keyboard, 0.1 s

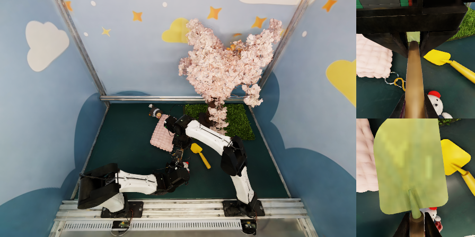R 39 762 425, 5 99 11, 96 -2 -27, 21. L 18 782 350, 25 44 86, 96 1 -28, 21. Camera 875, 1 77 64, 100 -2 0

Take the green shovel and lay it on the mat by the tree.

R> z22 L> x21
